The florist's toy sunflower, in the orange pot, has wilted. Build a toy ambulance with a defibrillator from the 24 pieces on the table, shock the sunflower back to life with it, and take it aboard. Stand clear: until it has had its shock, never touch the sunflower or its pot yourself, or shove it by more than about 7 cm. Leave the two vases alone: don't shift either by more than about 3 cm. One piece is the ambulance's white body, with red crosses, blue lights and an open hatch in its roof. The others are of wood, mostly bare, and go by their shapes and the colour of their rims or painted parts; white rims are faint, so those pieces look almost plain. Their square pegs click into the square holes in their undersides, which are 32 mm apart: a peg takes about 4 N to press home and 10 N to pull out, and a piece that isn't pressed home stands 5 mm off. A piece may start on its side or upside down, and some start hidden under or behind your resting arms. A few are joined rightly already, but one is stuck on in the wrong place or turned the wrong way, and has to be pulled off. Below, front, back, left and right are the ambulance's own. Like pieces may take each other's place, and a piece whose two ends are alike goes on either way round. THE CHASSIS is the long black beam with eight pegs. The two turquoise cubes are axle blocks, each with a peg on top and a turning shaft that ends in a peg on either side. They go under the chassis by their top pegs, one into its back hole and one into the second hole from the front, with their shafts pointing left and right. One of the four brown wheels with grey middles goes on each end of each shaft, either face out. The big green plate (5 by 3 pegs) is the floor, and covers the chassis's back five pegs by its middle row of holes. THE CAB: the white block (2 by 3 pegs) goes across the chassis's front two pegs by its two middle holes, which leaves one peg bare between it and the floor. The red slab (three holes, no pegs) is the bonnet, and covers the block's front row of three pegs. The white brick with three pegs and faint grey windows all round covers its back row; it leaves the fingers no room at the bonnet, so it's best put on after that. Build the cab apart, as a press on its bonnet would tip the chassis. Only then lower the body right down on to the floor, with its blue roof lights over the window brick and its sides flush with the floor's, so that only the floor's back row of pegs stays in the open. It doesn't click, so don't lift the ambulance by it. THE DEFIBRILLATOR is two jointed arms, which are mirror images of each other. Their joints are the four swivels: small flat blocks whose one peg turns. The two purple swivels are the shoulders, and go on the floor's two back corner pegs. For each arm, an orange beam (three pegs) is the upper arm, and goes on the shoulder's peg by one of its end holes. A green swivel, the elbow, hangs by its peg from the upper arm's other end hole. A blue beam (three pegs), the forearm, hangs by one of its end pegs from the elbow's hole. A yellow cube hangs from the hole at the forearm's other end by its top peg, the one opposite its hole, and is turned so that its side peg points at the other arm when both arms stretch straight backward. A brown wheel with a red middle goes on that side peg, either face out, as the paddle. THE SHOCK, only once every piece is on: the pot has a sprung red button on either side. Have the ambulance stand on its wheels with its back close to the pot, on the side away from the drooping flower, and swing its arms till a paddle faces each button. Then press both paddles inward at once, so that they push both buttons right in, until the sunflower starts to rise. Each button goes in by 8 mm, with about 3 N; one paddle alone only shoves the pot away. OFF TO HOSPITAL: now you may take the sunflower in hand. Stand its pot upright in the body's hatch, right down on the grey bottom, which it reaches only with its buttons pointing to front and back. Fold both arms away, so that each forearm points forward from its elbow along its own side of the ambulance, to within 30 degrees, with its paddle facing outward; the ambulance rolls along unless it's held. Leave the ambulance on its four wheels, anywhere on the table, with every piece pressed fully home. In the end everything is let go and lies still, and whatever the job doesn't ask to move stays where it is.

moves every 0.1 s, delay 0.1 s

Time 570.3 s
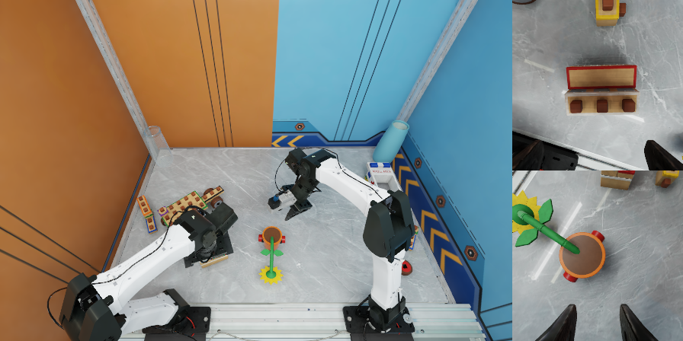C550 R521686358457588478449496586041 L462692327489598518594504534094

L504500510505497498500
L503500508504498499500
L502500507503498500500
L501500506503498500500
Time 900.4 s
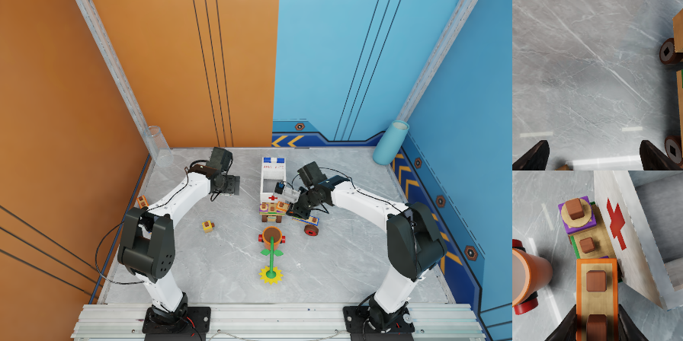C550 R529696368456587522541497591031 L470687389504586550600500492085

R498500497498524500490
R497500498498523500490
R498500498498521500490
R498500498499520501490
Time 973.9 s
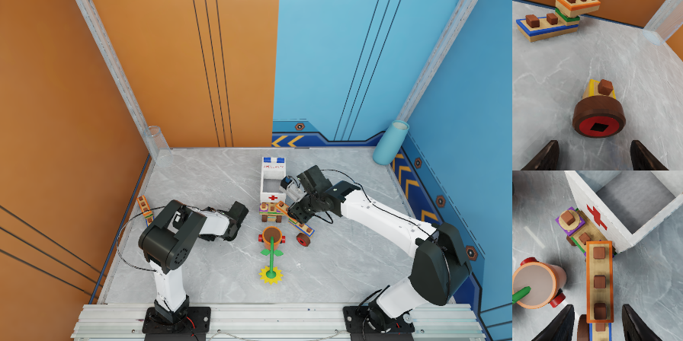C550 R531685362465587534568498574045 L444711368430550552538465585067

L507474492501498499463
L504469493500498499463
L493469495497495497480
L483470495493491494500
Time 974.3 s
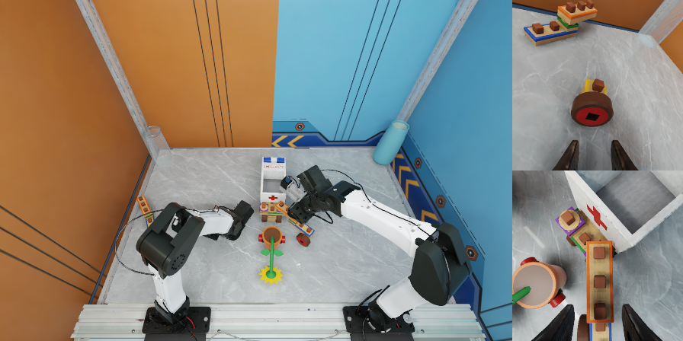C550 R531685362465587534568498574045 L446704367430549551537463586031

L470480493487486489500
L459490491482482484500
L455498488480480479500
L458501486479481475500
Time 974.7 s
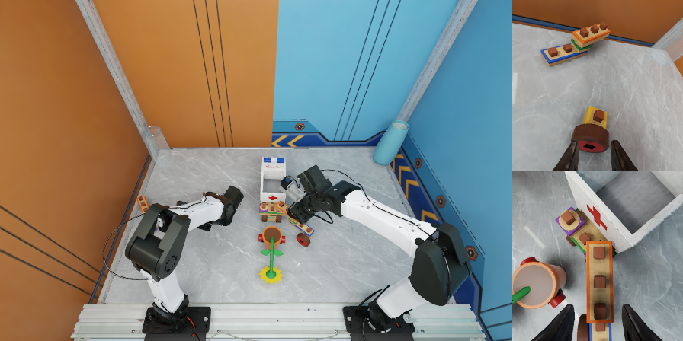C550 R531685362465587534568498574045 L436698368426557536520468592031

L462501486481482472500
L464501487482482470500
L465501487485483468500
L467503488486483466500
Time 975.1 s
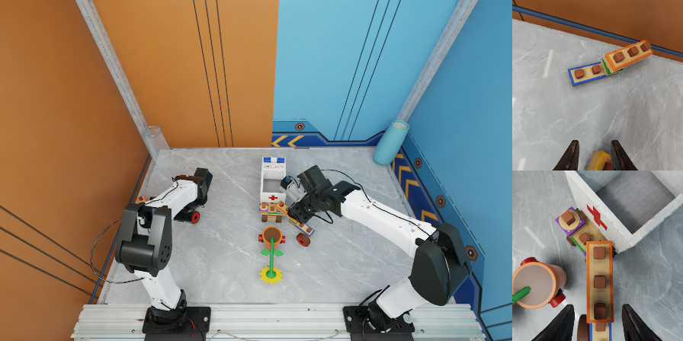C550 R531685362465587534568498574045 L418696366435576510490478597031

L469507487489484465500
L471507489491484464500
L479515489495488468500
L487522491497491472500
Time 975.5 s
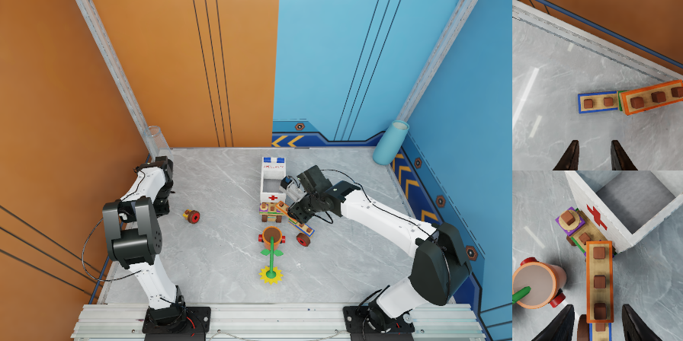C550 R531685362465587534568498574045 L400697364461591490461493592031

L501524492498497479500
L508521497500500485500
L511513501501502489500
L511509501502502491500
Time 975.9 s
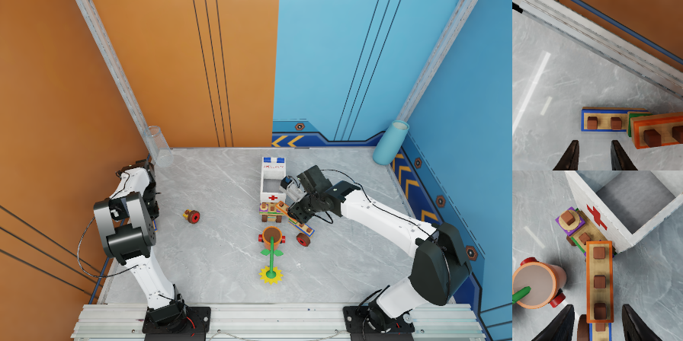C550 R531685362465587534568498574045 L397702362472595487457499590031

L511506500501501492500
L510506499501501493500
L510505499500501493500
L510505498500501493500
